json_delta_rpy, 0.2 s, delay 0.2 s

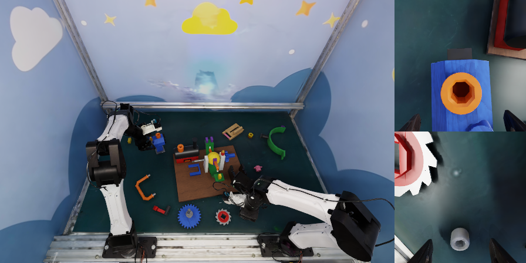R 131 -166 30, 1 1 -100, 94 -35 1, 61. L 452 275 100, 19 -46 -86, -94 -35 -2, 89. Camera -132 60 879, 64 -2 -77, -1 -100 2

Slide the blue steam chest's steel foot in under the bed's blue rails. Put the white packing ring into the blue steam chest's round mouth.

{"right": {"position": {"x": 0.4, "y": 0.2, "z": 0.5}, "rotation": {"roll": 0.3, "pitch": 0.1, "yaw": 0.0}, "grip": 0.65}}
